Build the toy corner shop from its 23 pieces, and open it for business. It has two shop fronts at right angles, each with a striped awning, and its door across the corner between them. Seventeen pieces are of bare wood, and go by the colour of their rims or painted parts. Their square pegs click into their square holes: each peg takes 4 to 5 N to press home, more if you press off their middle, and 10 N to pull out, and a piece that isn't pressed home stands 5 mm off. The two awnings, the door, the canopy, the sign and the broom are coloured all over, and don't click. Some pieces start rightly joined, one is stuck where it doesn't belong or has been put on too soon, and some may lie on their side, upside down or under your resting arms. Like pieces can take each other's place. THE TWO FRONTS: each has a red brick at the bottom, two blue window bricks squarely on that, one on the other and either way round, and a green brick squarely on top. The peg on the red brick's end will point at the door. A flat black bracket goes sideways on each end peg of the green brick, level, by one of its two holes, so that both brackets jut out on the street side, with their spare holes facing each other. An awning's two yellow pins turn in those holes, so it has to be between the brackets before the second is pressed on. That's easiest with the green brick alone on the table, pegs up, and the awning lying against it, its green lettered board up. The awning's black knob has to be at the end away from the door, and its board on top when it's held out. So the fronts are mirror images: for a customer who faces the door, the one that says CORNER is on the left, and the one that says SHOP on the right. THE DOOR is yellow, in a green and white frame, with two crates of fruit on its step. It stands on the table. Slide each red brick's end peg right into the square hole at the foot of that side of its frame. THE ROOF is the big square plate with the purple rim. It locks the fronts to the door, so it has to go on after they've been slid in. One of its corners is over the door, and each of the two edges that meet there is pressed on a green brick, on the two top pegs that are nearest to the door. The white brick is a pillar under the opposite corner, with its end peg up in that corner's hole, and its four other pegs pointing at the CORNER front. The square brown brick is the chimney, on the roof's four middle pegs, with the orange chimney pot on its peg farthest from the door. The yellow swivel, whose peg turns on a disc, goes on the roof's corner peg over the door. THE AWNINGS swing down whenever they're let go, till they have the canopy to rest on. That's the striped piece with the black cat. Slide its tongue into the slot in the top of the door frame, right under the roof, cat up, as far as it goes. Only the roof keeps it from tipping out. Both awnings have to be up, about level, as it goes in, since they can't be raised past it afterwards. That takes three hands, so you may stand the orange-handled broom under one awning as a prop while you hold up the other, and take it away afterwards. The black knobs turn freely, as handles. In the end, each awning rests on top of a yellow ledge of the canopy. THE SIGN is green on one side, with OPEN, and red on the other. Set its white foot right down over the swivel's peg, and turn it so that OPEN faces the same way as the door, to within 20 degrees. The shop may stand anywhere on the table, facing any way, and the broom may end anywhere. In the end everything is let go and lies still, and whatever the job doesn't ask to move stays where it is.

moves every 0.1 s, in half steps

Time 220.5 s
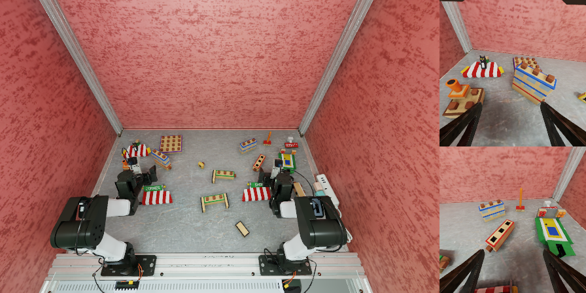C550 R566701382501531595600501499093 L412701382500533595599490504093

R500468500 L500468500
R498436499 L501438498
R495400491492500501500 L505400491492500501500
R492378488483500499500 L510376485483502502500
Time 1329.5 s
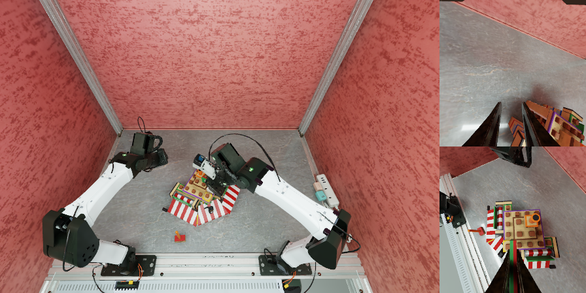C550 R490663340445579528545500589007 L440677378515576563594469515032

R488494495502498507493
R489494494502498507493
R489494494501498506493
R489496494501498506493
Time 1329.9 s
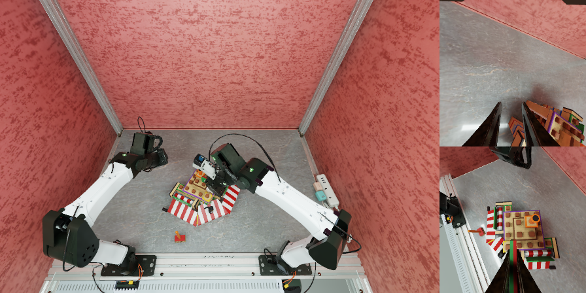C550 R490663340445578529545500589007 L440677378515576563594469515032

R489496494501498506493
R489496494501498506493
R489496494501498506493
R489496494
R489496494
R492496494
R494498495
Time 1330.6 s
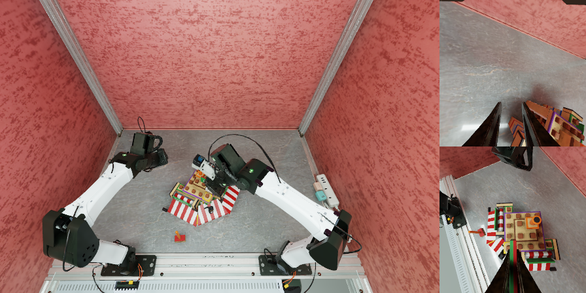C550 R490662340444577529545499589007 L440677378515576563594469515032

R495498496
R495500496
R497500497
R497500497
hold
R497500497
R497500497
R497500497
hold
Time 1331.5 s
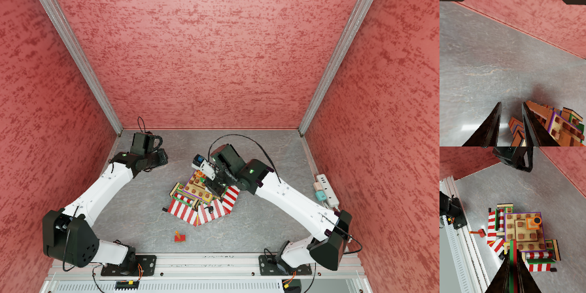C550 R489662340443577529545500590007 L440677378515576563594469515032

hold
hold
hold
hold
R491512495500498500493
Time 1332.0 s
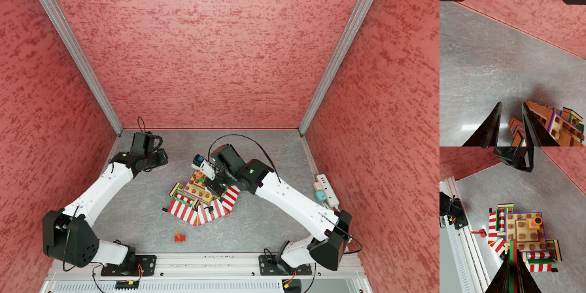C550 R489662340442577528544500590007 L440677378515576563594469515032

R485520493
R484524492497498500493
R488524495
R490520502
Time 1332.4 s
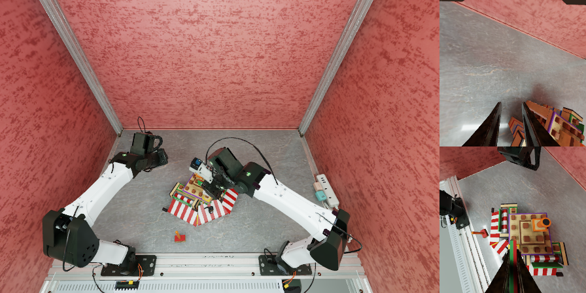C550 R487665338442577527543501590007 L440677378515576563594469515032

R493522502
R496522502
R497522503
R499520504
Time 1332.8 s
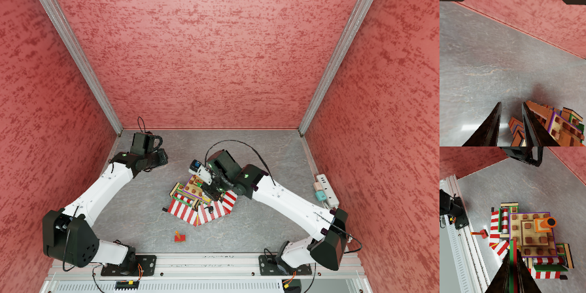C550 R486668338442577526543502590007 L440677378515576563594469515032

R499518504
R499512504
R500508503
R500504503
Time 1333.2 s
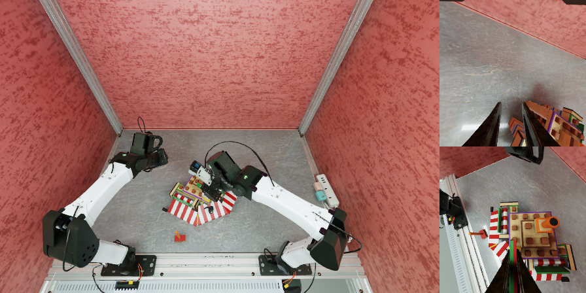C550 R486669338441577526543502590007 L440677378515576563594469515032

R500506503
R502506501
R502506501
R503506503
R503506503
R503506503
R503506503
R503506503
R503506503
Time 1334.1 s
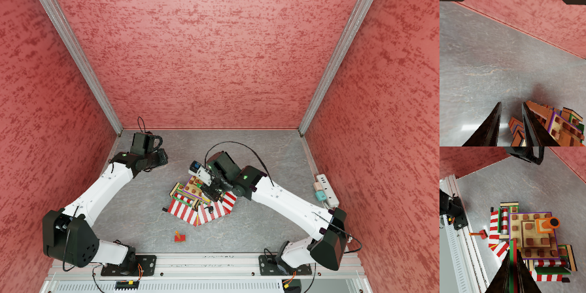C550 R486669338441577526543502590007 L440677378515576563594469515032

R503504503
R503502503
hold
hold
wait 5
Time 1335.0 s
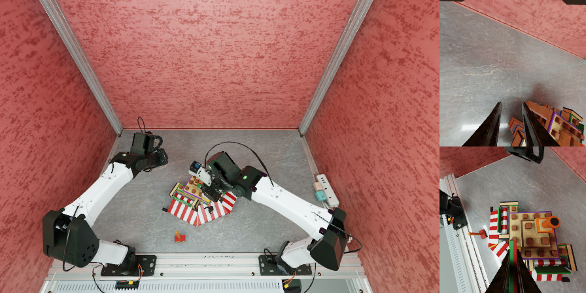C550 R486669338442577526543502590007 L440677378515576563594469515032

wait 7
R500500500500498500493
hold
R498500499
hold
R498502499501498498493
hold
hold
hold
hold
hold
R500504500
R500506500
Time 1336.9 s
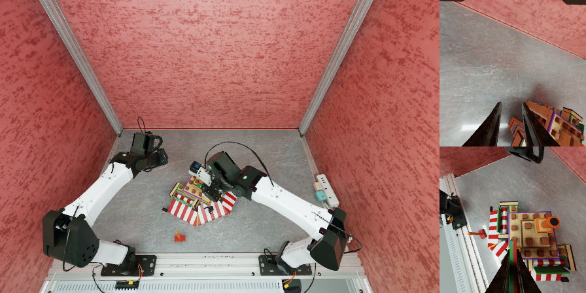C550 R486670338442577527543501590007 L440677378515576563594469515032

R500506500
R500506500
hold
hold
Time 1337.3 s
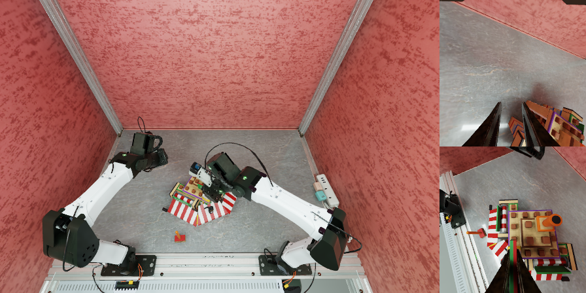C550 R486671338443578526543501590007 L440677378515576563594469515032

hold
R496498502
hold
hold
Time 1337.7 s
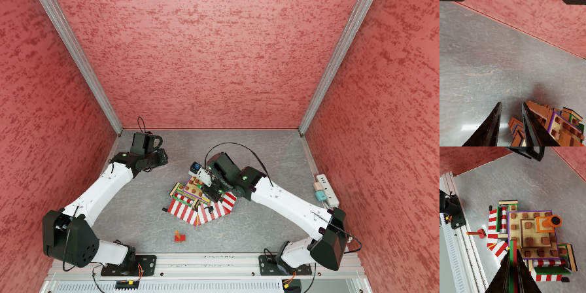C550 R486671338442577527543501590007 L440677378515576563594469515032

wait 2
R500502500
R500506500
R500506500
R500504500
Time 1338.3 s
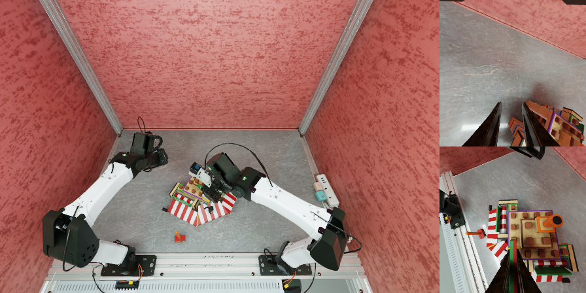C550 R486671338442577527543501590007 L440677378515576563594469515032

R500502500
hold
R500504500
R500506500
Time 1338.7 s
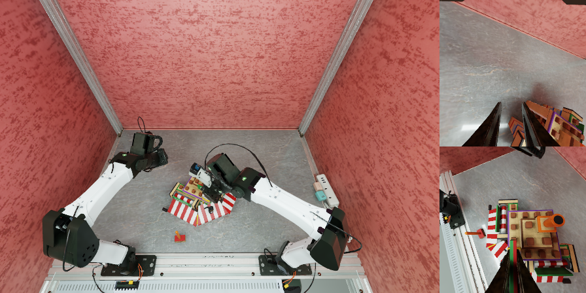C550 R486672338443577527543501590007 L440677378515576563594469515032

R500508500
R500508500
hold
hold
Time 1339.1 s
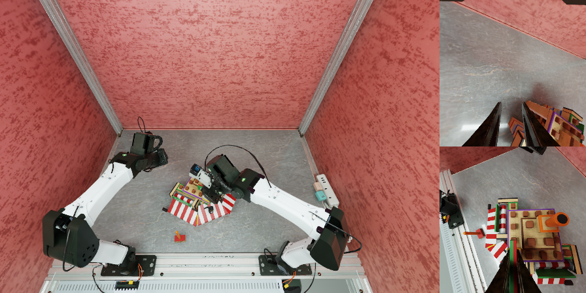C550 R486674338443577526543501590007 L440677378515576563594469515032

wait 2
R504506495500500497493
R508516494498500493493
R512524492495500491493
R516532487492500488493
R516532487492500488493
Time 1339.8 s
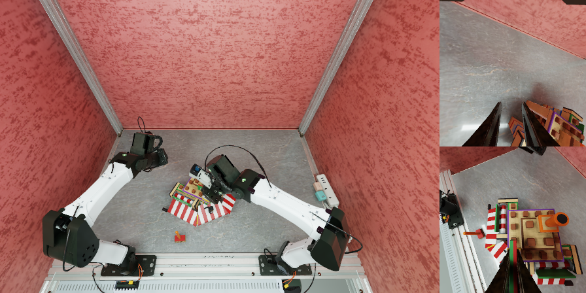C550 R486674338442577527543501590007 L440677378515576563594469515032

R516532487492500488493
R516532487490500487493
R516532487490500487493
R516532487490500487493
R510524491493500489493
R506514492495500493493
R503506497498498496493
R498496499500498500493
hold
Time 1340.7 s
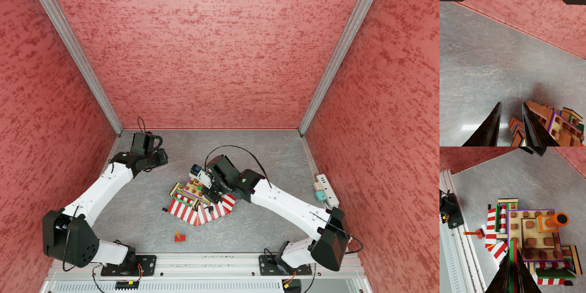C550 R486674338442577527543500590007 L440677378515576563594469515032

hold
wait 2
R498498499500490500493
R498498496500482500493
R497498495500472500493
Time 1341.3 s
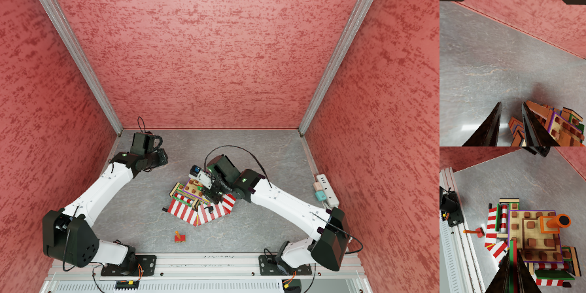C550 R486674338441577525538499592007 L440677378515576563594469515032

R495498493497466500493
R494498492497460500493
R495498491497458500493
R495498491497458500493
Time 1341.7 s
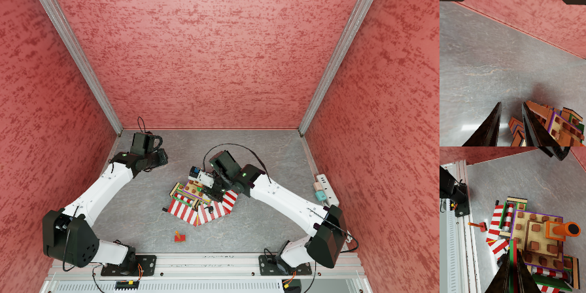C550 R486674337438577514522500598007 L440677378515576563594469515032

R496498492499458502493
R496498492499458502493
R498498490499458502493
R498498490497458500493
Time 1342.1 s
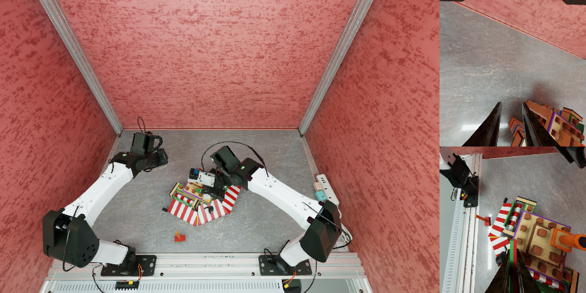C550 R486674336437578502503500600007 L440677378515576563594469515032

R498498490497458500493
R499498492497460503493
R499498492497460503493
R499498492497460503493
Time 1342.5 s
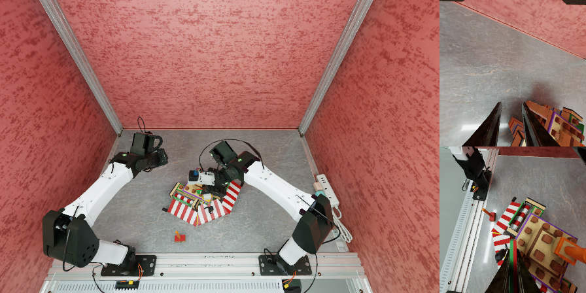C550 R486674335438578490484501599007 L440677378515576563594469515032

R499498492497460503493
R501498493497466503493
R499498494497472503493
R498498496496480505493
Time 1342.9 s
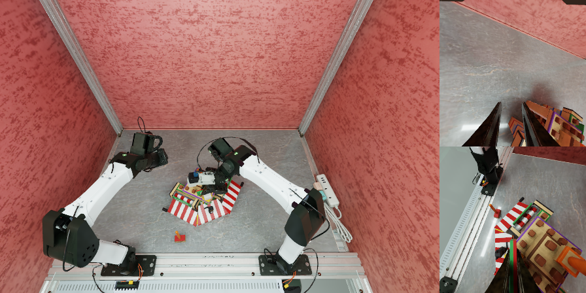C550 R486674334441578480469500595007 L440677378515576563594469515032

R500498497496488505493
R498498499495494503493
R498498499495496503493
R497498500493498502493
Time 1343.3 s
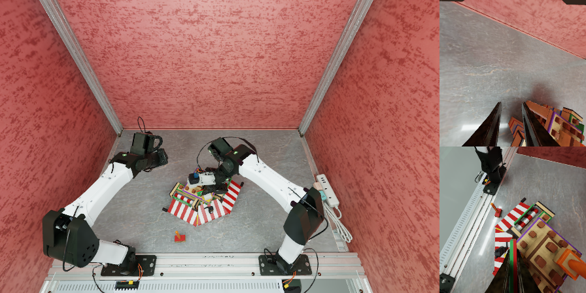C550 R486674334441578479465499594007 L440677378515576563594469515032

R497498500493498502493
R497498500493500502493
R497498500493500502493
R497496500493500502493
R497498500493500502493
R497498500493500502493
R497498500493500502493
R497498500493500502493
R497498500493500502493
